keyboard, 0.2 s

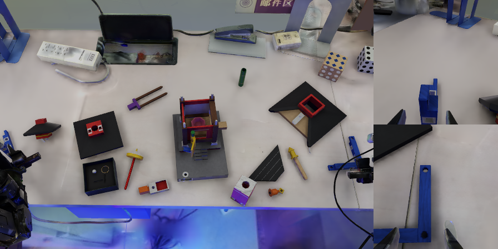R 444 816 342, -5 73 69, 100 0 8, 39. L -479 793 364, -49 25 84, 86 -1 50, 37. Camera 862, -1 88 48, 100 1 0

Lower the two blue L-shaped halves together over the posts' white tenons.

L> a2 f1 w3
